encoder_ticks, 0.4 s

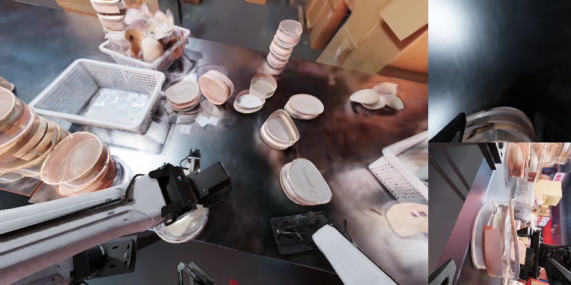R joints 123 121 64 -38 74 3, -42 54 67, 82 50 -28, 23 16 96, 93. L joints -68 97 57 -41 -14 -56, 157 32 48, 28 -6 -96, -20 -98 0, 74. Camera 59 10 530, 47 -12 -87, -12 -99 7
3445,3421,2776,1613,2887,2088,93,1279,3148,2696,1581,1893,1415,74

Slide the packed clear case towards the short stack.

3445,3421,2776,1613,2887,2088,95,1246,3125,2664,1560,1884,1334,74
